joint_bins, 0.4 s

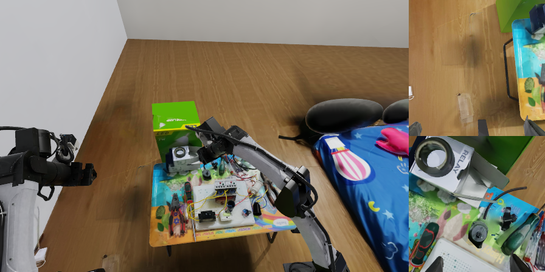R joints 41 136 138 -63 4 9, 439 -5 167, 41 28 -87, 52 -85 -3, 58. L joints 11 77 99 -84 7 12, 277 409 315, 48 -1 -88, -3 -100 0, 92. Camera -106 27 887, 67 -3 -74, -6 -100 -2

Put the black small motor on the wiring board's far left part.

129 136 108 149 129 131 160 128 128 128 128 128 128 255
